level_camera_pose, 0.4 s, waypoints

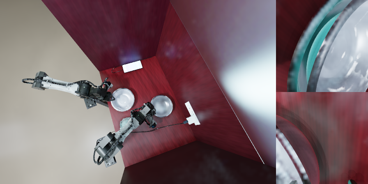R 104 992 67, 51 84 20, -76 55 -36, 53. L -199 961 160, 60 79 -12, 78 -61 -13, 22. Camera 1025, 0 98 22, 100 0 0
R526748267551584520424555464053 L450740290560579488578439487022

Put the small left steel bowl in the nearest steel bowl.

R528746268550583524426556463051 L451740291560579491578439487023
